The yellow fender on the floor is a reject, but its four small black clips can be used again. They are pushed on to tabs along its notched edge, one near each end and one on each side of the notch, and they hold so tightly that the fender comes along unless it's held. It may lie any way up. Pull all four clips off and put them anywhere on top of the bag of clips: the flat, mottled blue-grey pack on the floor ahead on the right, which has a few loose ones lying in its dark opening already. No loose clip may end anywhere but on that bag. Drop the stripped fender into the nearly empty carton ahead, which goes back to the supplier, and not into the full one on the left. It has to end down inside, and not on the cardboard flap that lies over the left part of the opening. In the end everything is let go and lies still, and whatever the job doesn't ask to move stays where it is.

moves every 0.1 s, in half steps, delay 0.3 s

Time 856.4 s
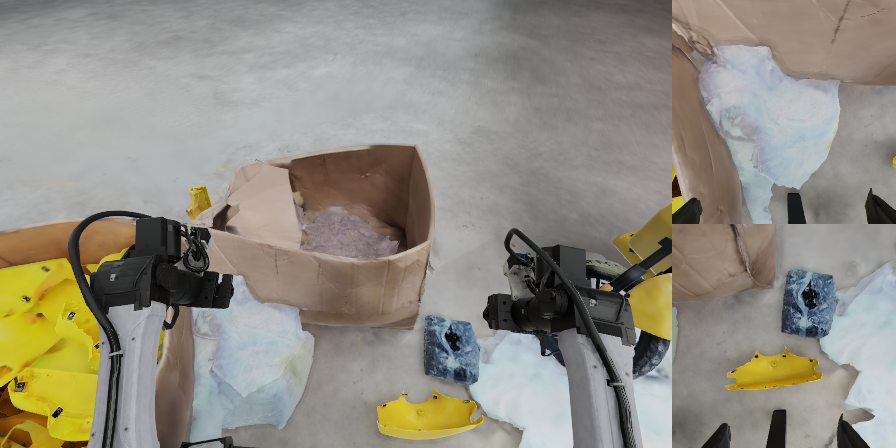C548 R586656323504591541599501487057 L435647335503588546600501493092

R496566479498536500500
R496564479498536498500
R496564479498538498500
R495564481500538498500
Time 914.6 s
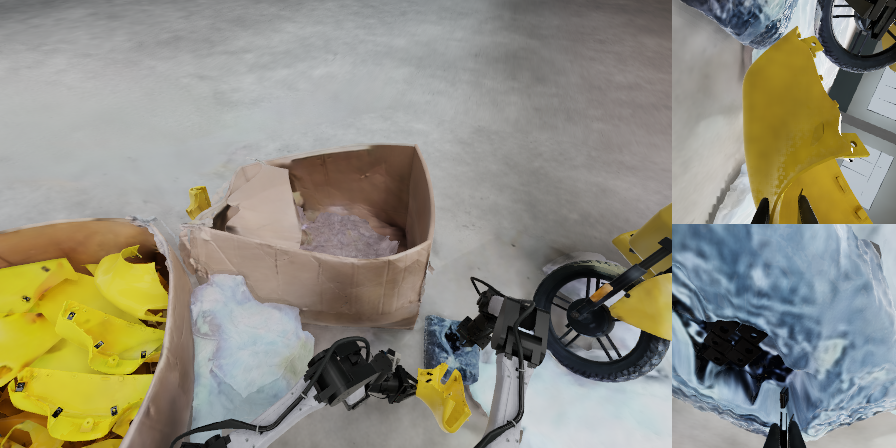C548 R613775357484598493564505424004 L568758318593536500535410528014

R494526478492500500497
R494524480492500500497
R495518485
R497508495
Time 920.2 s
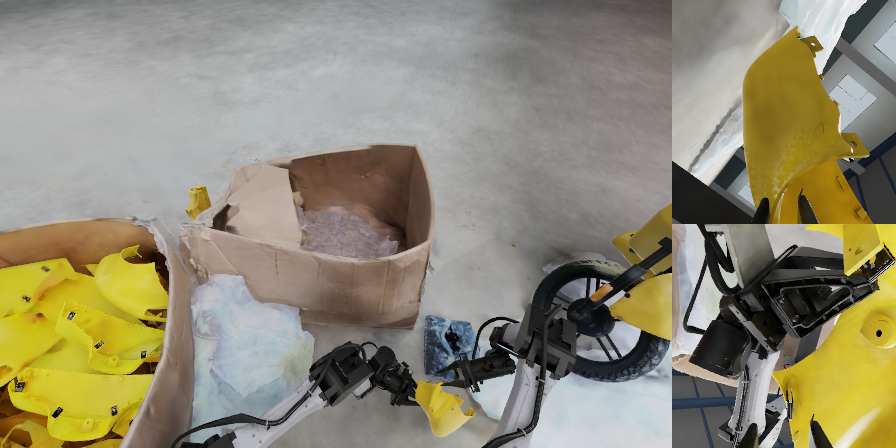C548 R576742319408536488522525406026 L572768310588521458540421546014

hold
R489502496
R481504492
R479504494
R482502499
R487500506
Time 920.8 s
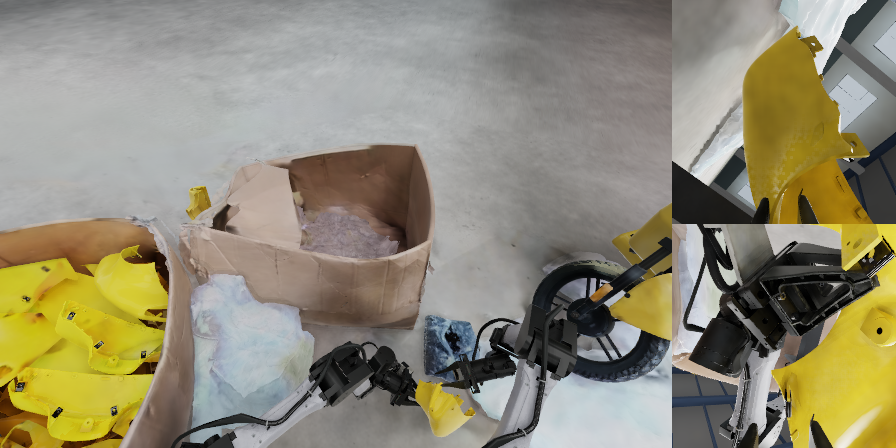C548 R575743318407535488521525405026 L572768310588521458540421546014

R486500508
R484502509
R480502508
R484500509
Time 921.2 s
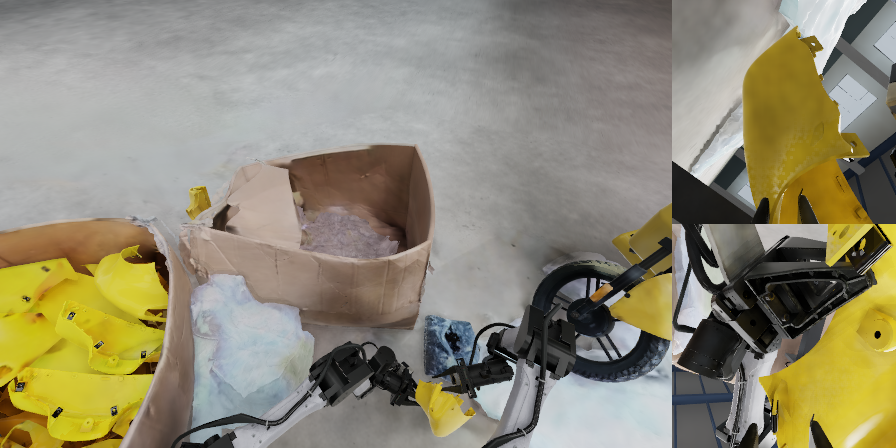C548 R573744317407534489520525405026 L572768310588521458540421546014

R490496512
R496496511
R498496512
R498496512503498494500
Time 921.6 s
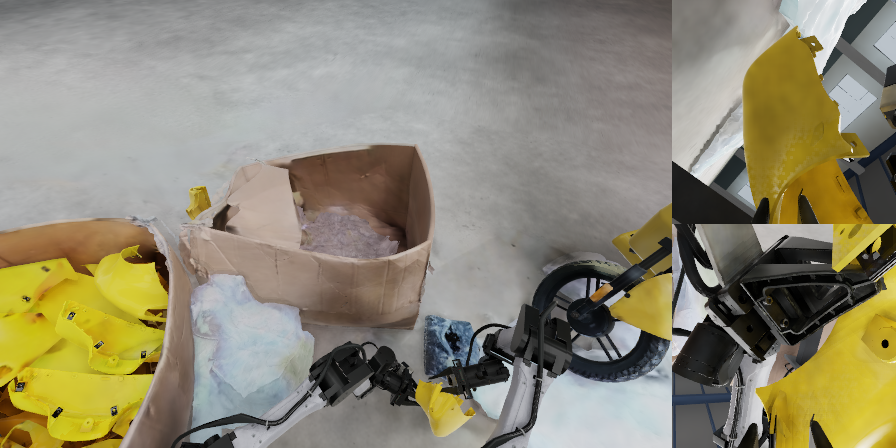C548 R570744316407534489520524405026 L572768310588521458540421546014

R498496512503498494500
R500494510
R502492511
R504494509
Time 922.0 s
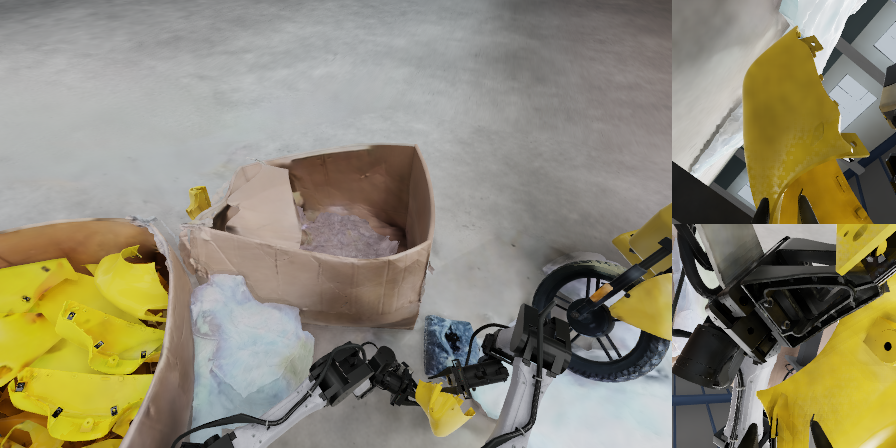C548 R570745316407534489520524405026 L572768310588521458540421546014

R503496507
hold
hold
hold
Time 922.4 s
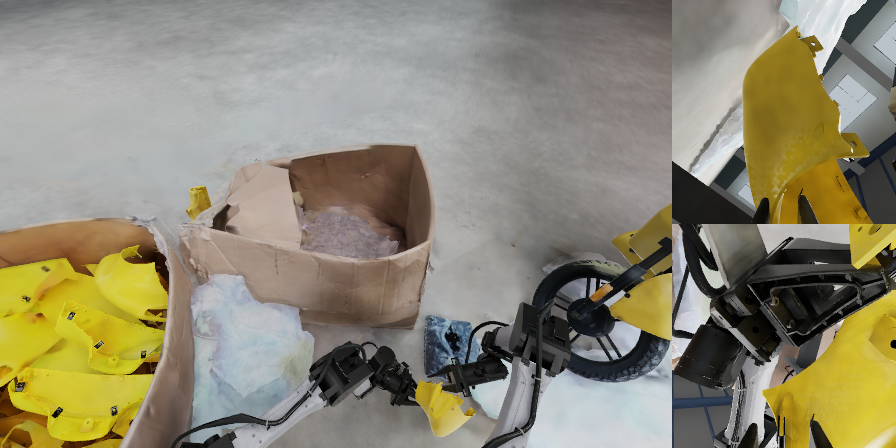C548 R570744317407536489521524405026 L572768310588521458540421546014

R500500500500500500490
R500500500500500500490
R500500500500500500485
R500500500500500500487
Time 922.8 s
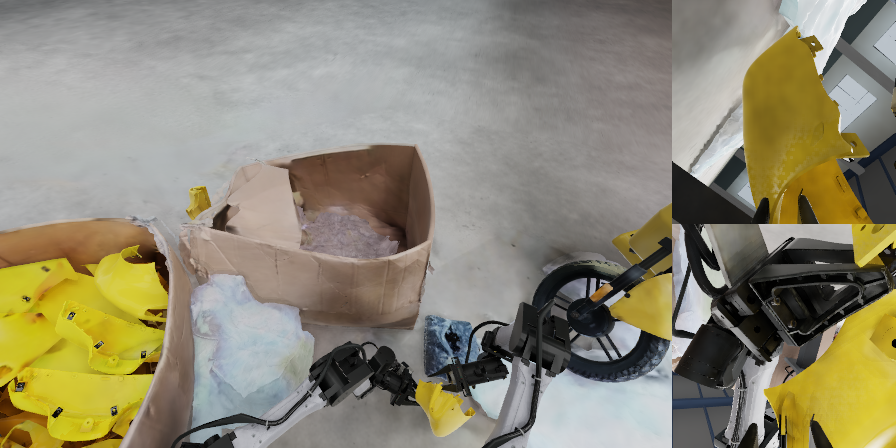C548 R570744317407536489521525405024 L572768310588521458540421546014

R500500500500500500491
hold
hold
R508500501
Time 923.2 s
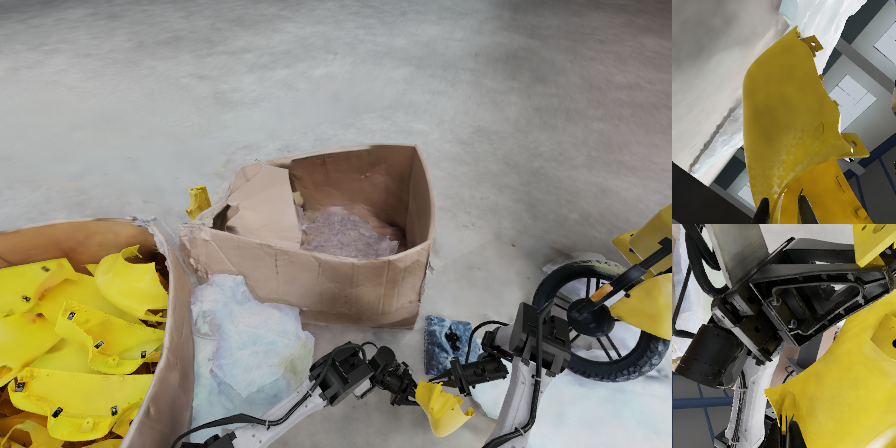C548 R570744318407536489521525405004 L572768310588521458540421546014

R514498503
R529498508
R541496510
R557502519510498490497
R567516523518496481497 L498502498
R569530531522490470497 L499502496
R571538544527486462497 L499502496
